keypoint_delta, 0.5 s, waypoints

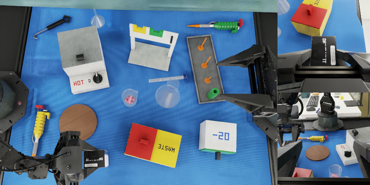R 188 505 175, -100 -3 2, 2 4 100, 67. L -116 719 12, 71 70 3, 6 -2 -100, 41. Camera 819, 1 96 27, 100 -1 0

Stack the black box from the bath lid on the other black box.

R500500500 L499505501495503544500501463
